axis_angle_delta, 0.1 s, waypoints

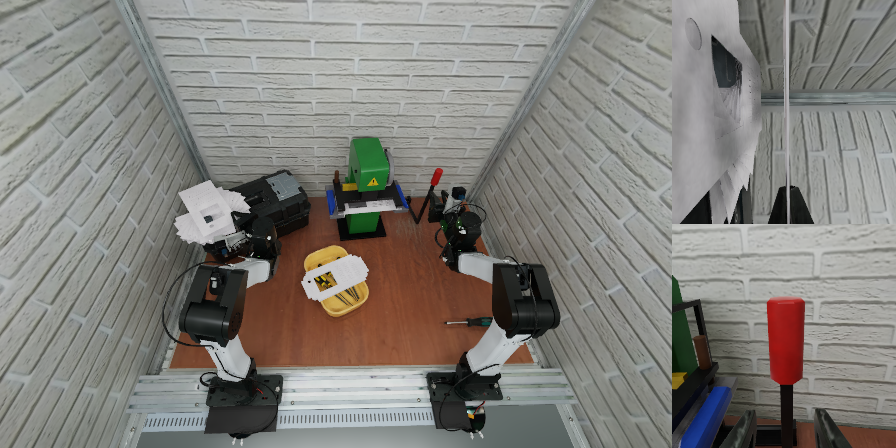R 522 -287 259, 99 12 9, 12 -99 0, 35. L 453 373 233, 69 73 0, 0 0 100, 2. Camera -105 83 900, 62 -3 -79, -2 -100 3

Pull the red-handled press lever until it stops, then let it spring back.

right position: 0.0 -0.1 -0.2; rotation: -0.19 0.76 0.62 0.6; gripper: 3.6
left rotation: -0.56 -0.74 0.38 0.3; gripper: 0.0
